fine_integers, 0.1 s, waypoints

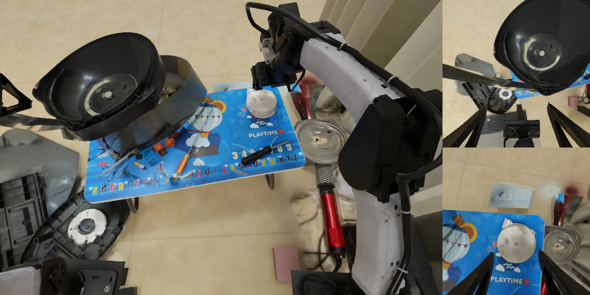R 542 -139 97, 43 14 -89, 29 -96 -1, 65. L 277 354 304, 48 -1 -88, 1 -100 1, 92. Camera 60 -29 587, 47 2 -88, 4 -100 0
54160,-13851,9678,-29528,-4320,-6980,6530,27664,35352,30396,30354,206,7678,9180

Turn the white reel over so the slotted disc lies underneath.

59111,-12629,8678,-29070,-3980,-8471,3557,27672,35360,30423,30348,212,7699,9180
